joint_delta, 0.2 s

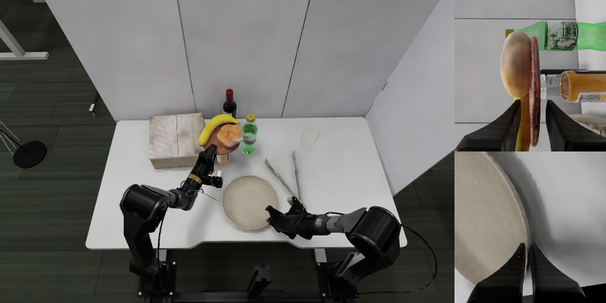R joints 49 96 -22 -6 -7 95, 193 -94 28, 34 38 -86, -58 -63 -51, 5. L joints -24 104 -32 0 -68 91, 402 122 191, 91 -41 -4, -3 2 -100, 27. Camera -133 43 1054, 52 3 -85, 2 -100 -2

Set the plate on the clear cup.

R497498498517499487495 L500500500500500500501
